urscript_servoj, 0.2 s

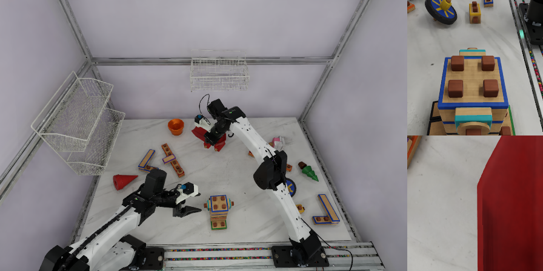R joints 32 148 156 -74 -13 -19, 466 31 137, 19 40 -90, 81 -58 -8, 3. L joints -25 57 24 -9 53 34, 161 75 151, 5 -92 -40, -100 -6 1, 55. Camera -127 62 878, 65 -1 -76, -2 -100 0
servoj([0.5582, 2.5812, 2.7154, -1.2992, -0.2338, -0.3322]) # right
rq_move(247) # right
servoj([-0.4352, 0.9861, 0.4233, -0.1510, 0.9296, 0.5879]) # left
rq_move(105) # left

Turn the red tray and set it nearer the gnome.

servoj([0.6491, 2.5542, 2.7037, -1.2510, 0.0112, -0.0354]) # right
rq_move(255) # right
rq_move(104) # left
